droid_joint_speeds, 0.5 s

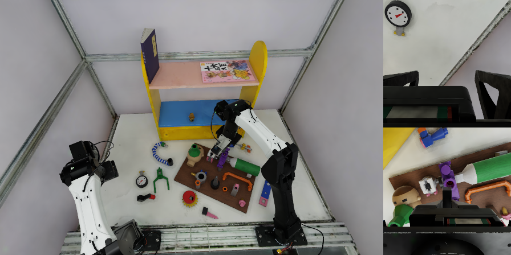R joints 28 124 128 -93 -3 -109, 358 -103 175, 0 6 -100, -69 -73 -4, 14. L joints 28 62 68 -71 -1 2, 203 418 216, 37 22 -90, -45 89 4, 73. Camera -118 62 877, 65 -1 -76, -3 -100 -2

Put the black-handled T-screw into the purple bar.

[0.00, 0.01, 0.02, -0.01, 0.01, 0.00, 1.00, 0.01, 0.00, 0.00, 0.00, 0.01, 0.00, 0.21]
